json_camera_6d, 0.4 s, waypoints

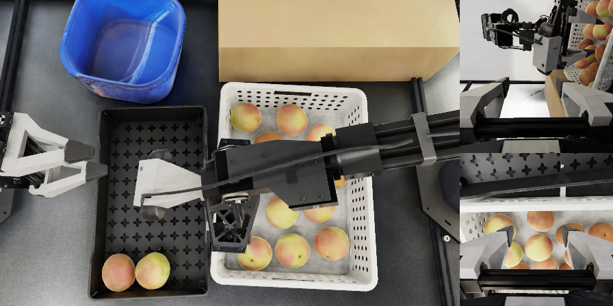R 1 80 589, 0 28 96, 6 -96 28, 61. L -162 11 440, 99 6 9, -10 32 94, 61. Camera 691, 2 -28 -96
{"right": {"position": [0.001, 0.080, 0.589], "rotation": [-0.998, -0.060, 0.015, 0.062, -0.959, 0.277], "gripper": 0.061}, "left": {"position": [-0.162, 0.011, 0.440], "rotation": [-0.029, 0.945, -0.326, -0.100, 0.322, 0.941], "gripper": 0.061}}

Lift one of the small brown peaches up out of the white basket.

{"right": {"position": [0.000, 0.086, 0.592], "rotation": [-0.998, -0.061, -0.006, 0.057, -0.959, 0.278], "gripper": 0.061}, "left": {"position": [-0.161, 0.010, 0.444], "rotation": [-0.021, 0.957, -0.288, -0.104, 0.285, 0.953], "gripper": 0.061}}
